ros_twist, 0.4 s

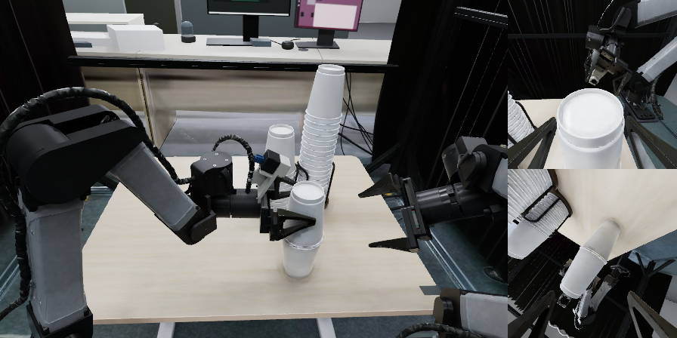R 179 -204 180, 31 78 -54, -85 -3 -53, 92. L 215 -87 186, -3 -100 -2, -100 3 0, 92. Camera -236 35 571, 83 -4 -56, -4 -100 2

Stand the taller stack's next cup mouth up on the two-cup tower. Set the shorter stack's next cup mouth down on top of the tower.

right_twist: {linear: {x: 0.053, y: -0.021, z: 0.031}, angular: {x: -0.36, y: -0.58, z: -0.01}}
right_gripper: {position: 0.093}
left_twist: {linear: {x: -0.002, y: 0.092, z: -0.005}, angular: {x: 0.01, y: 0.00, z: 0.00}}
left_gripper: {position: 0.093}
